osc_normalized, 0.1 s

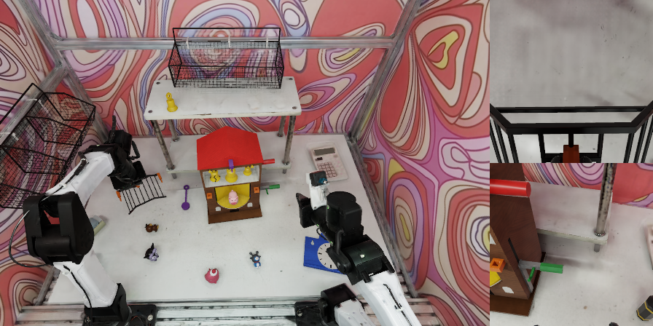R 259 -232 253, 88 23 -42, 26 -96 1, 35. L 398 323 122, 25 7 -97, 47 -88 6, 9. Camera -123 -58 873, 63 -1 -78, -2 -100 -1

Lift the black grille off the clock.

[0.000, 0.000, 0.000, 0.000, 0.000, 0.000, 0.17, 0.059, 0.063, -0.053, -0.005, 0.078, 0.036, 1.00]
